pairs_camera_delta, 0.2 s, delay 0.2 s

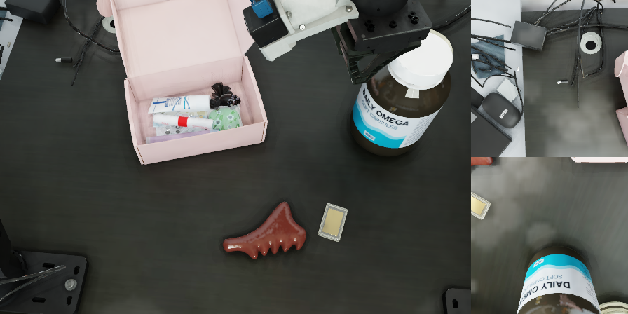R 122 -101 476, 2 48 88, -22 -85 47, 40. L -297 -235 415, 5 0 100, 100 7 -5, 92. Camera 556, 0 -46 -89

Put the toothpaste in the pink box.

R: position x=+4 y=-1 z=-10 rotation rx=+1.1 ry=-0.4 rz=+0.2 grip=+1 | L: rotation rx=+0.1 ry=+0.0 rz=+0.0
